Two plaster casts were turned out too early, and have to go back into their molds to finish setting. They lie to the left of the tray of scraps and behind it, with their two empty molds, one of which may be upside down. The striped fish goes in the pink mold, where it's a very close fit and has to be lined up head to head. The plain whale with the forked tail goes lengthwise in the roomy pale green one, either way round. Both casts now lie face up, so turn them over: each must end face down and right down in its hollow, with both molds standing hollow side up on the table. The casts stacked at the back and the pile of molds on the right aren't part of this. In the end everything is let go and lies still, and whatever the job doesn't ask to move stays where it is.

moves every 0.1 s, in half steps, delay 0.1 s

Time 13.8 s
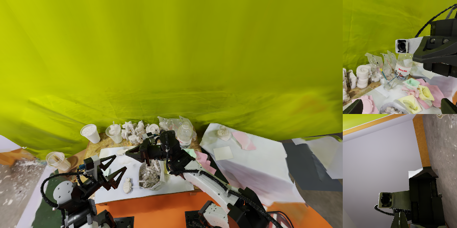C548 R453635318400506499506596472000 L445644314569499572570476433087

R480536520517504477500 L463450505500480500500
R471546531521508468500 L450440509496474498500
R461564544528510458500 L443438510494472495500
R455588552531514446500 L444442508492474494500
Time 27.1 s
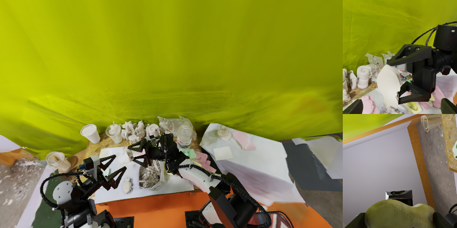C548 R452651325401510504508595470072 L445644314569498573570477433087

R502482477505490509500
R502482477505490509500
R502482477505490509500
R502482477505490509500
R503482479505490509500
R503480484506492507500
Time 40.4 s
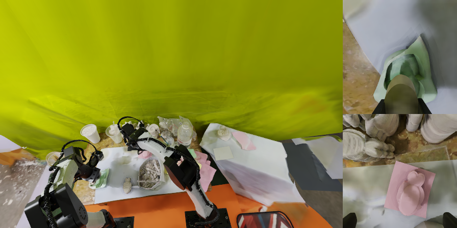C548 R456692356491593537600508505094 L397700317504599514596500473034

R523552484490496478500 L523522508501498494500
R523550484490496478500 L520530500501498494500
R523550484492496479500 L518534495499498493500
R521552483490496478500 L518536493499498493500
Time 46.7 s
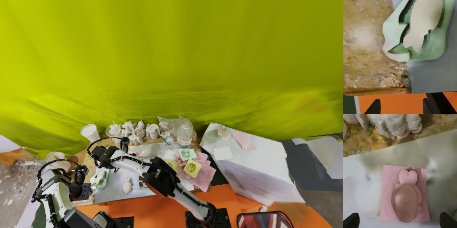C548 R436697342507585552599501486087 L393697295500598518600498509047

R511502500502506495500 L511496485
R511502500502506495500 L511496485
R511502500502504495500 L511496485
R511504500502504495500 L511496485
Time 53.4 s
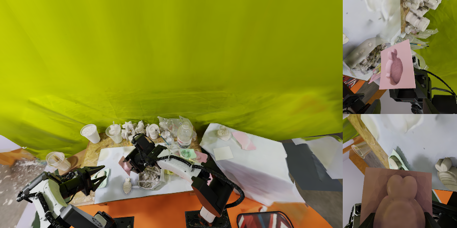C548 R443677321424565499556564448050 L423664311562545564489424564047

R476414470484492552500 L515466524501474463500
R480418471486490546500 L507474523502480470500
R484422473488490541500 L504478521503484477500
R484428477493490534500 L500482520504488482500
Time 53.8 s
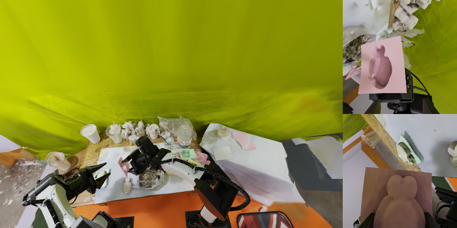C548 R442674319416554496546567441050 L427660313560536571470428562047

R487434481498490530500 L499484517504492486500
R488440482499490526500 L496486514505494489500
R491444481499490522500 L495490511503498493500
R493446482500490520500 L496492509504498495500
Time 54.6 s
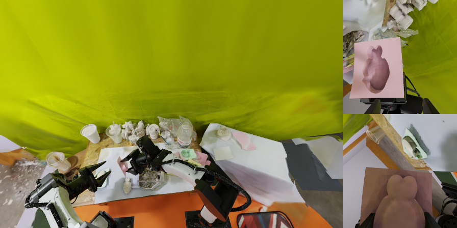C548 R441672319413549495542568439050 L427659314559533574462430561047

R493446482502488521500 L499492508
R494452484501490518500 L499494508505502498500
R495464487500492515500 L499494508505502498500
R495468487499492513500 L499494508505502498500
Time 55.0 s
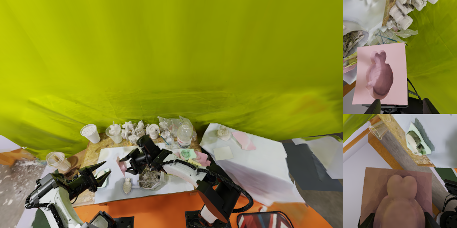C548 R441669318412546494540569440050 L427659314558533575461430561047

R495470487499492513500 L499494508505502498500
R495470487500492511500 L499494508505502498500
R497470488500492511500 L499494508
R497470488500492511500 L497494507
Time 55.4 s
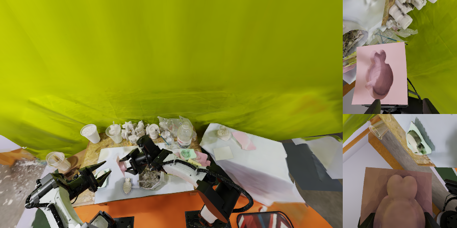C548 R441669318411546494540569440051 L427658314559532574461430560047

R497470488500492511500 L496496505
R497470488500492511500 L497498503
R497470488500492511500 L497498503
R497470488500492511500 L497498501
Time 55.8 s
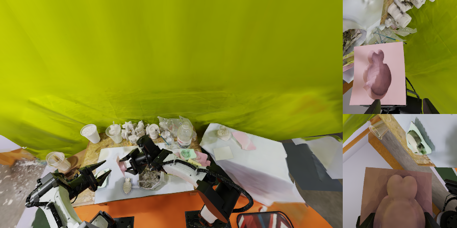C548 R441669318411546494540569440051 L427658315559530575461430560047

R497470488500492511500
R496472489500494511500
R497476492500496509500
R497486497501498507500
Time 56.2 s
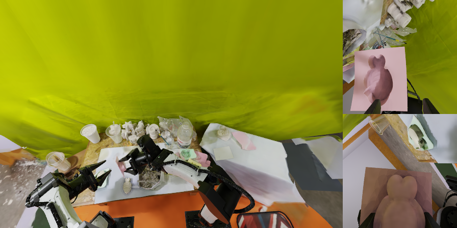C548 R441666317410543492539570441051 L427658315559530575461430560047

R496494498
hold
hold
hold
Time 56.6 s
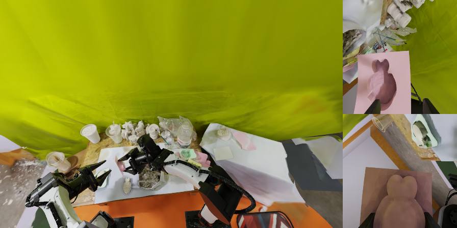C548 R440665317409542492538571441051 L427658315559530574461430560047

hold
hold
hold
L503498503
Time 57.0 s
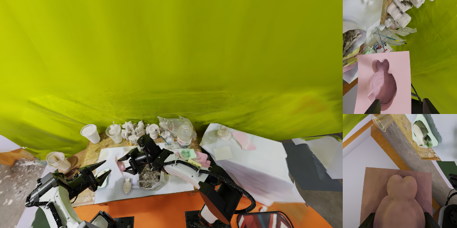C548 R440665317409541492538572441051 L427658315559530574461429559047

R500502500 L506500507
L510500513
L513502515
L514508517501496498500
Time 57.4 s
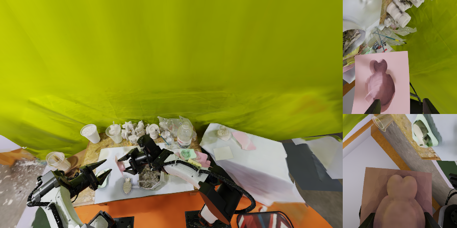C548 R440665317409541492538572441051 L428658316560530574462429559047

L513512521500494496500
L511512525497494497500
L506508527499494497500
L503508528498492499500
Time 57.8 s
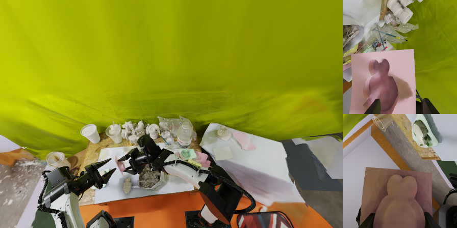C548 R440665317409541492538572441051 L433658317562528573461430560047

L499510526497490501500
L497508523498490504500
L494506524499490506500
L495508522499490506500
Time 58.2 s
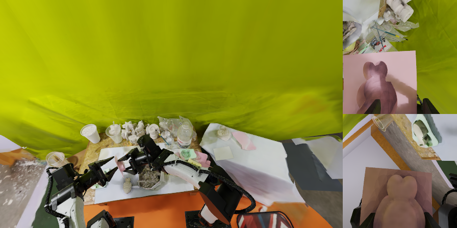C548 R440665317409541492538572441051 L435659320562527573460431560047

L496510520499490506500
L495508517501490507500
L494508519501490507500
L491506516501492507500
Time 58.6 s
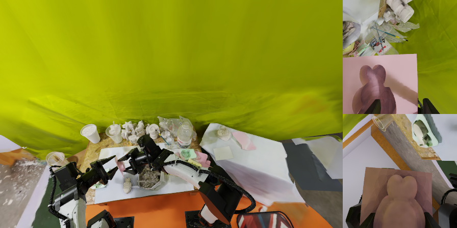C548 R440665317409541492538572441051 L436659321562528573459432561047

L490506513501492507500
L488506512501490507500
L489506510501492507500
L489506510501492507500
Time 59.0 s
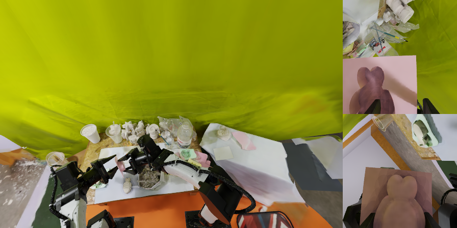C548 R440665317409541492538572441051 L437659322562528573459432561047

L490508509503492508500
L490506509503492508500
L490506509503492508500
L490506509501494507500
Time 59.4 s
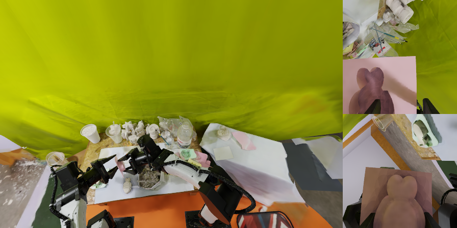C548 R440665317409541492538572441051 L436659322562528574459432561047

L490506509501494507500
L490506509501494507500
L490504507503494508500
L490504507503494508500
L490506507503494508500
L490506509503494508500
L490506507503494508500
L490506507503494508500
L490506509501494507500
L490506509501494507500
L490506509503494508500
L490504507503494508500
L490504507503494508500
L490506507503494508500
L490506507503494508500
L490506509501494507500
L490506509501494507495
L490506509503494508495
L490504507503494508490
L490506507503494508490
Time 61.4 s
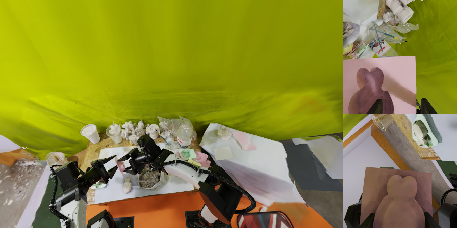C548 R440665317409541492538572441051 L436659322562528574459432560041

L490506507503494508490
L490506507503494508490
L490506509501494507490
L490506509501494507490
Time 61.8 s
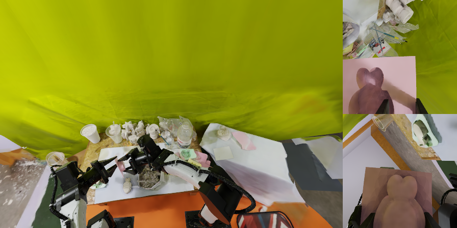C548 R440665317409541492538572441051 L436659322561528574459432560027

L490506507501494507490
L490506507503494508495
L490506507501492507495
R500500500501500498519 L490506507500492504495
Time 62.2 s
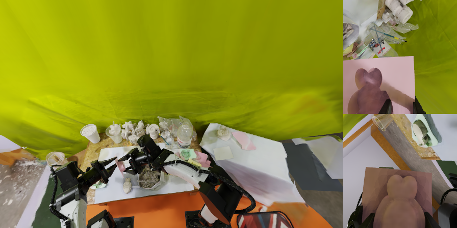C548 R440665316409541491538571441051 L436659322561528574460431560023

R500500500501500498519 L490506507500492504505
R500500500501500498512 L490506507499494506500
L490506507501494507500
L490506507501494507500
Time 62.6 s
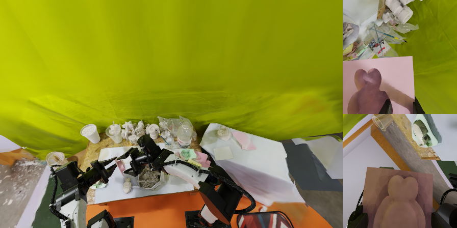C548 R440665316409541491538572442068 L436659322561528574459431560023

L490506507501494507500
R516498509 L484506502501494507500
R530494520 L477506498501494507500
R554478522508498508500 L471506491501494507500
R570458514515494515500 L468502488501496507500
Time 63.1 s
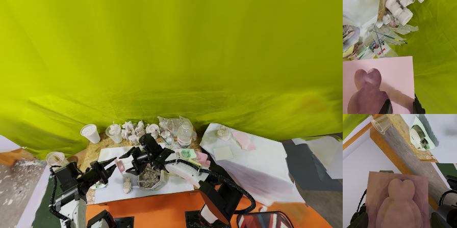C548 R443666319410543493538571441068 L435660322560529575459431560023

R584428489530488526500 L474508495497502521500
R589408472540484533500 L483518503492506534500
R587406462545480537510 L496536518483508549500
R584416463546480538510 L503554532474508563500
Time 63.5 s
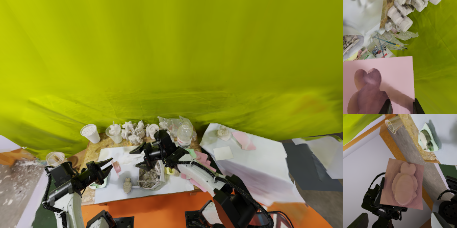C548 R457658321406534497531581451071 L431662322558535573464431562023

R574444467545480536511 L504562541471504570500
R567462466544480535506 L490562552470498577500
R558472469543480532509 L477560562473492580500
R553474469541482531506 L469554569477490582500
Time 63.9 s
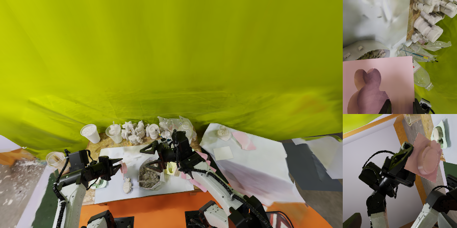C548 R469652319402520497520592467084 L438672325554563556494437577023

R543470471540482529506 L464550571481488581500
R538470473537484525500 L464546571483488582500
R528470475532486521500 L464544571485488583500
R523476477527488518500 L466540572485490583500
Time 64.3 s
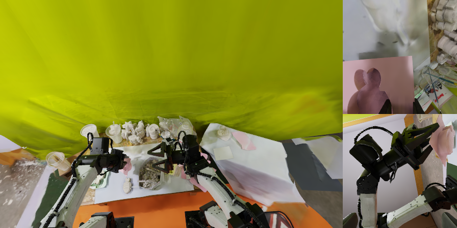C548 R477651318401510495511597479091 L441682333531586540521453586023

R514480478520490513500 L464538567486490581500
R508482482516492509500 L465538559485490579500
R505482485510494507500 L464534547484490576500
R504486486506496505500 L464532541485492574500
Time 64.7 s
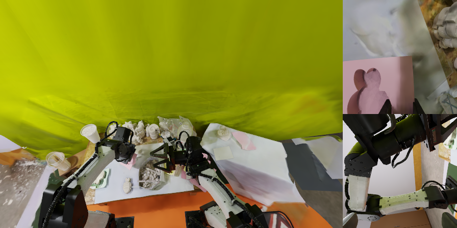C548 R478650317400505492506599487091 L443690343503596529538472588023

R503488488506498505500 L465528535487492569500
R503488488505498504500 L465524530487494564500
R505490489 L464534521491492555500
R505490489 L462544516494492548500
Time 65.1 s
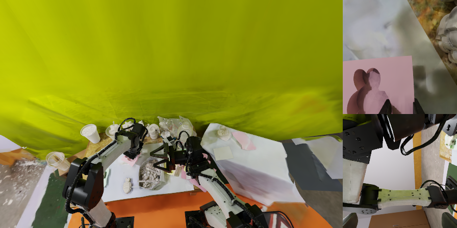C548 R478649316400505492506599489091 L444697349479596520546491588023

R505492489 L463550505499492537500
R504492491 L467546505503492528500
R504492491 L472538509507494523500
R504492491 L474538508509494519500
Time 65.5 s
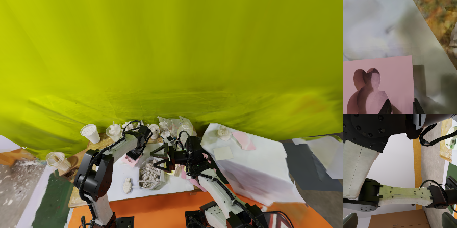C548 R478649316400505492506599489091 L442705349469594515546501589023

R504492491 L475526506509494519500
R504492491 L475516506509494519500
R502494490 L477506507510494517500
R501496492 L476506505507494518500
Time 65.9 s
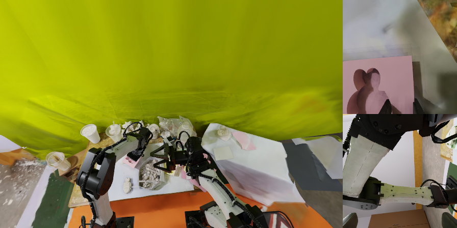C548 R479648316400504492505599490091 L442708350469594516546500589023

R502498496 L475506502505494518500
L475506502505494518500
L475506502505494518500
L475506502505494518500
L475506502505494518500
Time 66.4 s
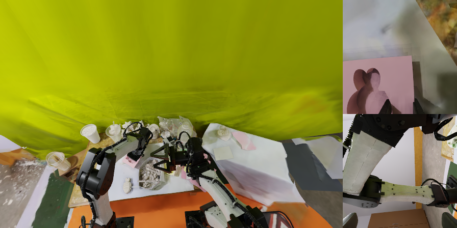C548 R479648315400503491504599490091 L442708350469594516546500589023

L476506500505496518500
L478504499504496515500
L481502498501496512500
L483502499500498509500
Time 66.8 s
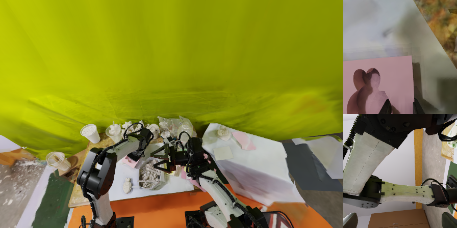C548 R479648315400503491504599490091 L441708350465592518545500589023

L485500500501498507500
L486500498499498506500
L486502498499498506500
L487502499499498506500
L487500499499498506500
L487500499499500506500
L487500499499500506500
L488502497499500506500
L487500499499500506500
L487500499499500506500
L487500499499500506500
L490500498499500506500
L488502497499500506520
L490500498499500506520
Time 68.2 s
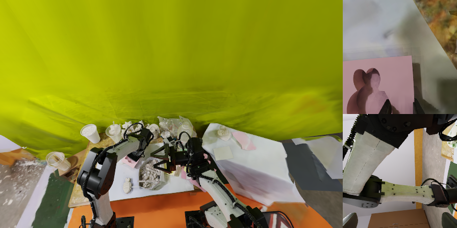C548 R479648315400503491504599490091 L441709350464592518544500590026

L491500500499500506513
L493498501
L493496501
L492494503
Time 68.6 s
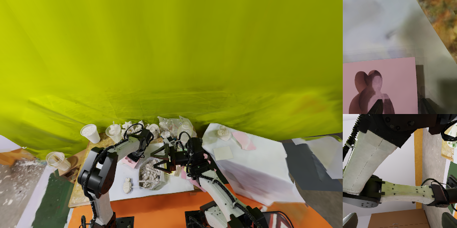C548 R479648315400503491504599490091 L441709350463591517544501590042

L492476503
L494458504
L495428502
L494398499501502503500
R492500514 L492402479495518496500
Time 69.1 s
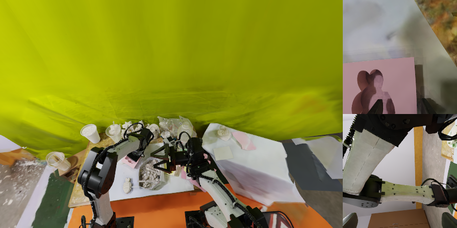C548 R479648315400503491504599490091 L441707350462591516544503590042

R483500528 L487414455487532490500
R472500549 L489442432477548483500
R463496564 L487474416469558482500
R455484567 L492492409463564479500
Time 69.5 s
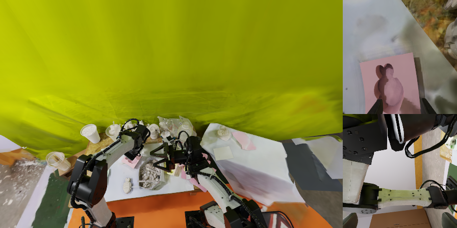C548 R477650319400504491505599487091 L439697346469593518556503583042

R450480559508502501500 L498494411464568477500
R446482537508502501500 L503490420468568475505
R445486521506504501500 L504486423470566474505
R449490510504504502500 L504486427472562474505
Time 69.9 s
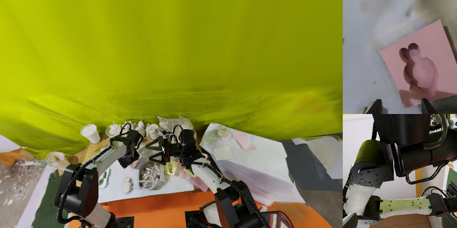C548 R472649325401504489505599489091 L437699334481598508578511562045

R457490509504506502500 L506488428474560475500
R469490517502506501500 L504488432476554476500
R477490518502508501500 L505488434477550477500
R482492521502506501500 L504484441479546478500
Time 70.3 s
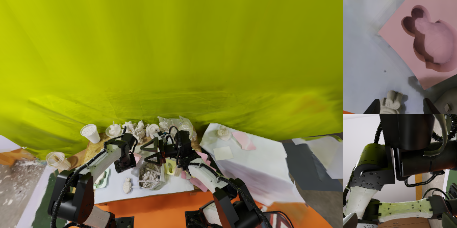C548 R467649323401504489505599489091 L437701326491600498592509539048

R483492519502506501500 L505484443480542480500
R484492517 L506484448484536482500
R484492517 L506484452486532483500
R483492514 L505482459488526484500
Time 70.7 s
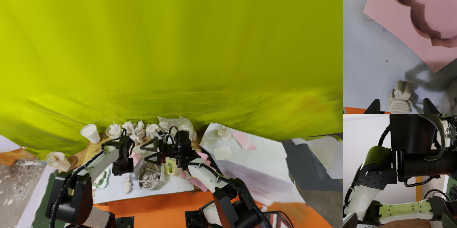C548 R467649324401504489505599489091 L436701320495599490598507521048

R483492514 L505480463491520485500
R483492514 L507480470494514489500
R485492515 L507480475496510489500
R485492515 L507480479495506491500
